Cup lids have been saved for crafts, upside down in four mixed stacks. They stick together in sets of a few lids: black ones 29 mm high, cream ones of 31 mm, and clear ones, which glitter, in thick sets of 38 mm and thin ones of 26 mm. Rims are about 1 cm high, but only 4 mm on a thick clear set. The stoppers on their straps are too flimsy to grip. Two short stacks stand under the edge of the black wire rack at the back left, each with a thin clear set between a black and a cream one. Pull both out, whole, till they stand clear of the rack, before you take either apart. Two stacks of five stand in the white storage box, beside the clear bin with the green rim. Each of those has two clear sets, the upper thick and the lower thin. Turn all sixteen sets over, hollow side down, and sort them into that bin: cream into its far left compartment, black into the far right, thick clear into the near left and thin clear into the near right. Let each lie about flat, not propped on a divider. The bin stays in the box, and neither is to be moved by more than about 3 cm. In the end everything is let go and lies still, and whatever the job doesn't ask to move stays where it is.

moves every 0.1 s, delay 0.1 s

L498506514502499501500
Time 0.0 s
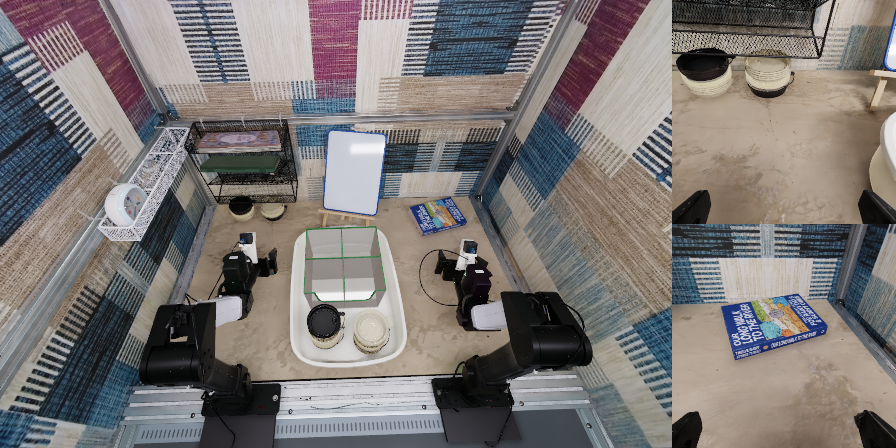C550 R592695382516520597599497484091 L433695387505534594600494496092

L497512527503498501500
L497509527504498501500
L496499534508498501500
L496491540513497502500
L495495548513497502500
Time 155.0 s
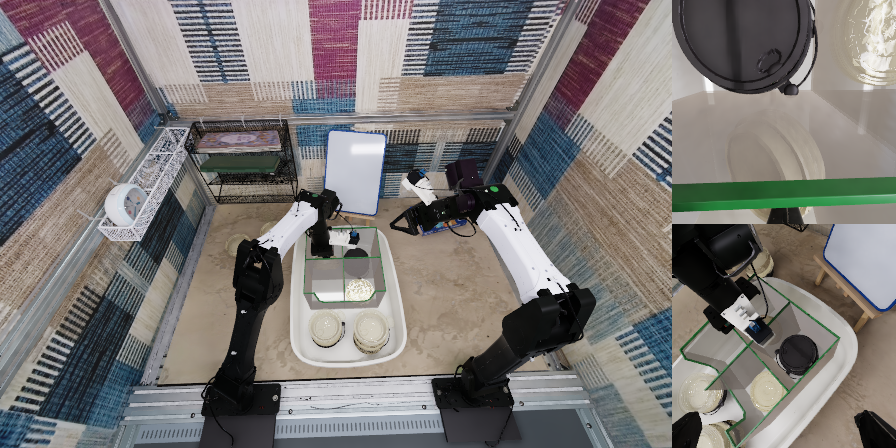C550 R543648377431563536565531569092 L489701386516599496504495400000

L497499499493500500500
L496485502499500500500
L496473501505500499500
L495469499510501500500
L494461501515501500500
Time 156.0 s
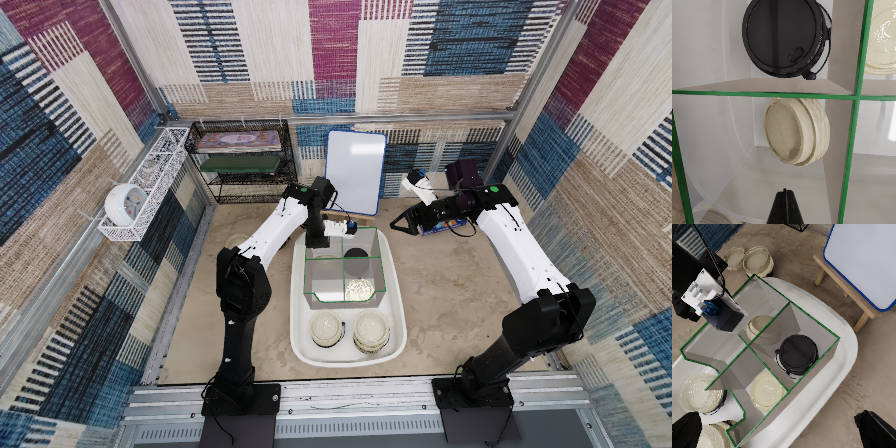C550 R543648377431563536565531569092 L487684388518597516505515401000

L499501503
hold
hold
hold
hold
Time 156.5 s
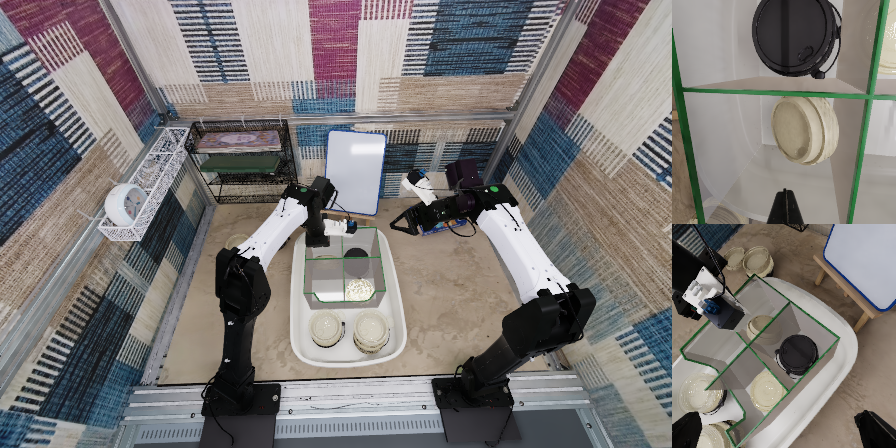C550 R543648377431563536565531569092 L487684389516597518505517402000

hold
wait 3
L500508500498500497500
L501517501495500495500
L502525500495501491500
L504528500497502487500
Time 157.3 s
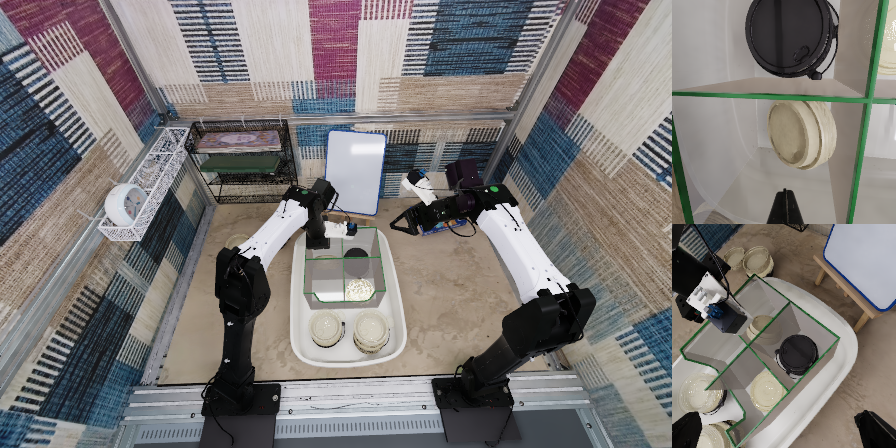C550 R543648377431563536565531569092 L487687388517597516505516401000

L503527499494502488500
L505516501493502489500
L508506504492502492500
L507509500488502496500
L505514496484502499500
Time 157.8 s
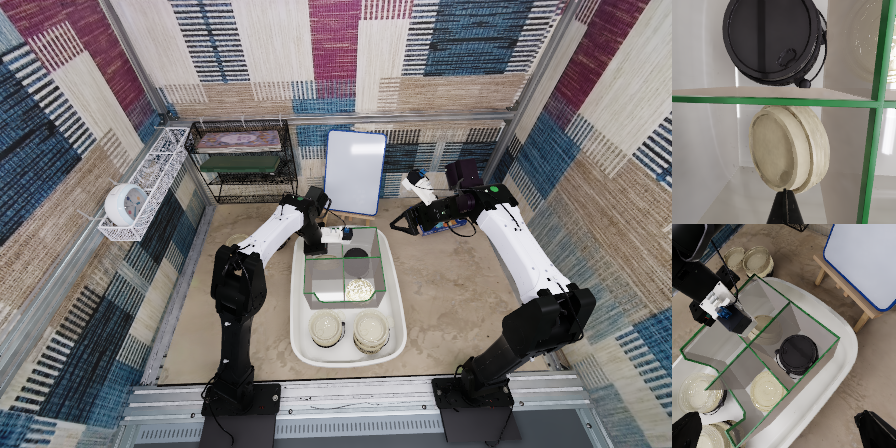C550 R543648377431563536565531569092 L487694387526596510505509401000

L501520490480501502500
L498520487479501503500
L497518485479500504500
L496517481479500504500
L496517478479500504500
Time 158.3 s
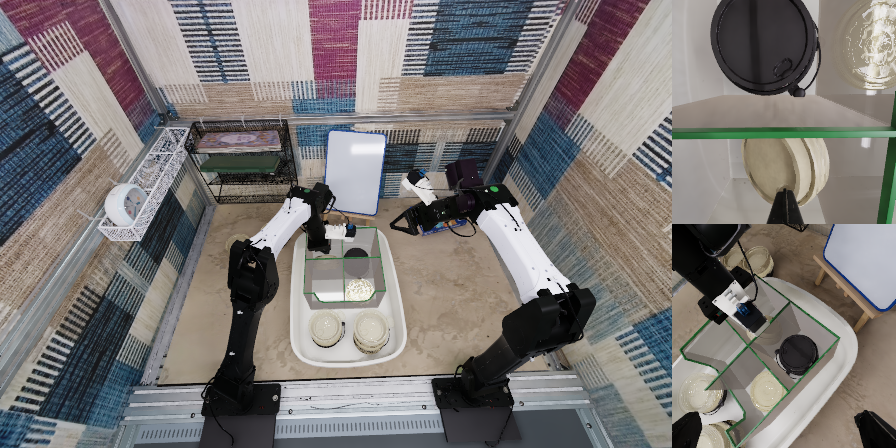C550 R543648377431563536565531569092 L489697388524597497504495400000

L496515480483500503500
L497513484486500502500
L498514488490500501500
L500516492492500500500
L500520493492500500500
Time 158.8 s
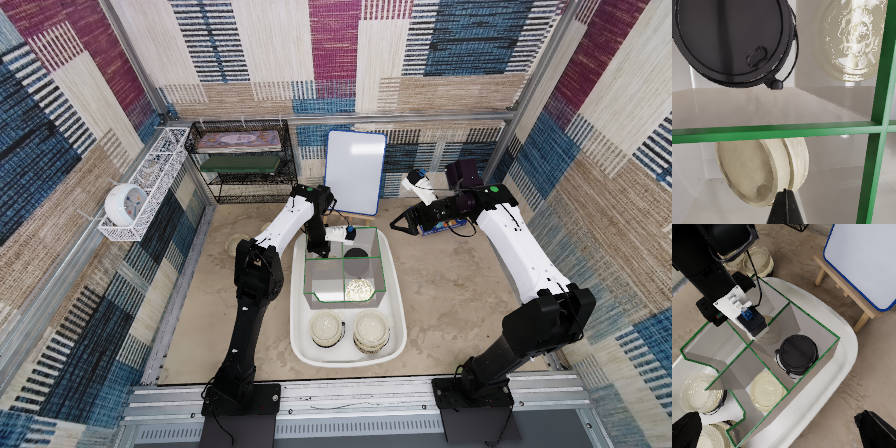C550 R543648377431563536565531569092 L488698384521597487504485401000

L500523493493499500500
L500524494493499499500
L501523495494499499500
L504516498496499498500
L507512499496500498500
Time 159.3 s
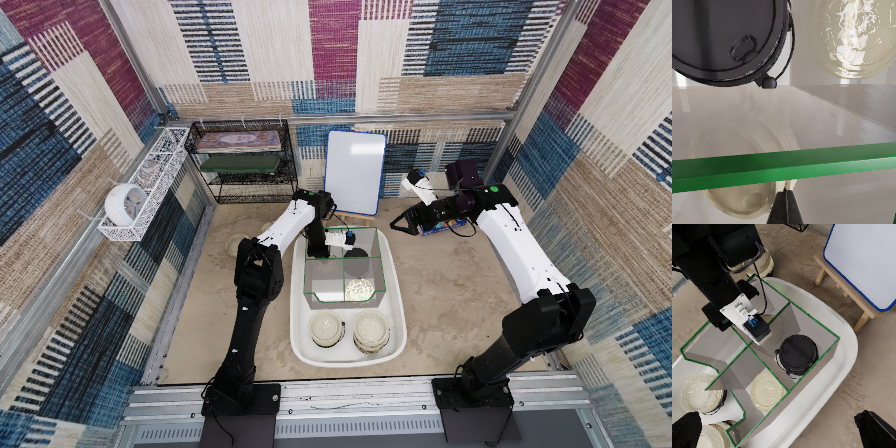C550 R543648377431563536565531569092 L487704383520597484505483402000

L507510499496499498500
L508511498495499499500
L510511498495499499500
L511512499495499499500
L508514497494499499500
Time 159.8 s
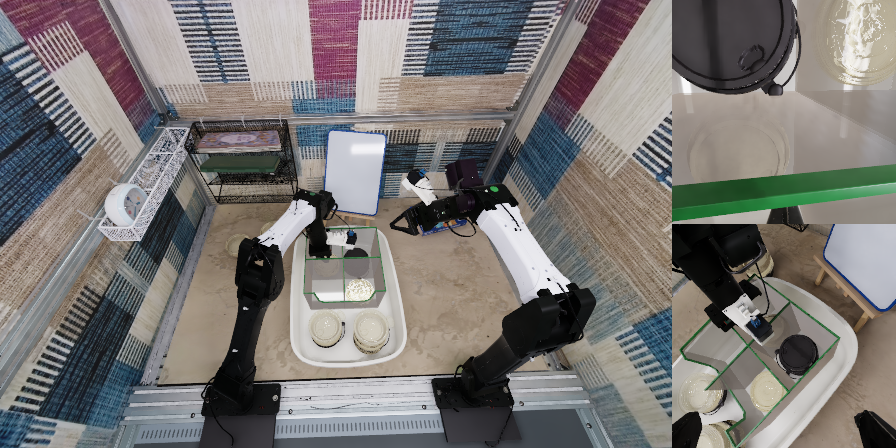C550 R543648377431563536565531569092 L489703384521597486504484401000

L505514496494499500500
L503513496493499500500
L503513496494499500500
L503513496494499500500
L502513494493499500500
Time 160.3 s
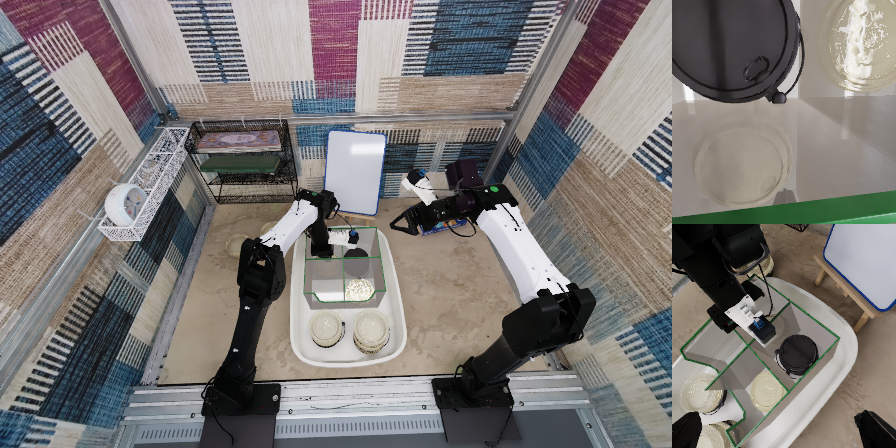C550 R543648377431563536565531569092 L490704385521597486504484401000

L502511495494499500500
L501507496496499500500
L501501497
L500497499
L500497499
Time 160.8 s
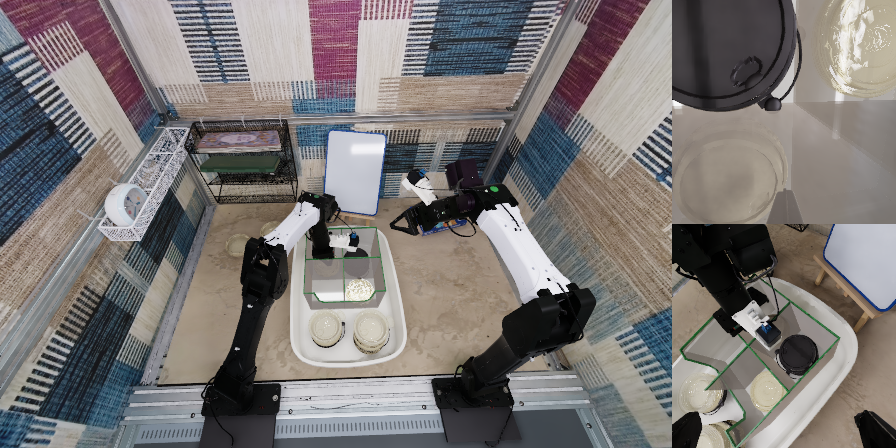C550 R543648377431563536565531569092 L491708383521596481506479402000

L500497500
L500498500
L500498501
L500498501
L500498501
L500498501
L500498501
L498489505
L495479510
L493473512505501500500
